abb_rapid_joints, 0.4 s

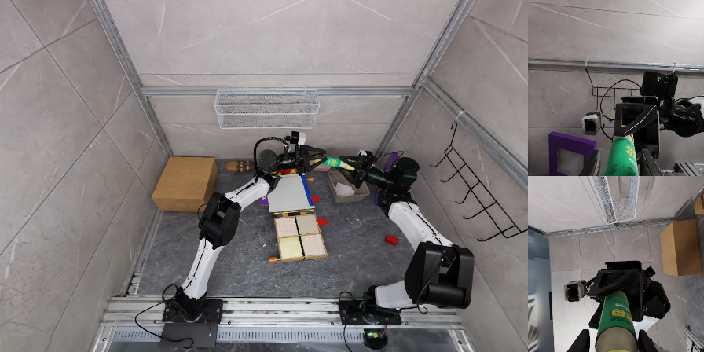R joints -9 84 58 33 -69 103, 393 -206 353, 49 87 4, -9 10 -99, 36. L joints -34 133 108 59 55 -33, 406 -139 376, -7 -94 32, -99 9 5, 29. Camera -122 54 892, 65 1 -76, 1 -100 0
T_ROB_R: MoveAbsJ [-8.6,84.2,57.8,32.7,-69.1,103.1], vmax, fine, tool0;
T_ROB_R: g_MoveTo 35.9;
T_ROB_L: MoveAbsJ [-34.3,132.7,108.0,59.5,55.1,-32.7], vmax, fine, tool0;
T_ROB_L: g_MoveTo 29.3;

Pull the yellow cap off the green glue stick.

T_ROB_R: MoveAbsJ [-8.8,84.0,58.4,33.7,-67.9,103.3], vmax, fine, tool0;
T_ROB_R: g_MoveTo 0.0;
T_ROB_L: MoveAbsJ [-34.0,133.2,108.3,58.1,56.5,-32.4], vmax, fine, tool0;
T_ROB_L: g_MoveTo 0.0;
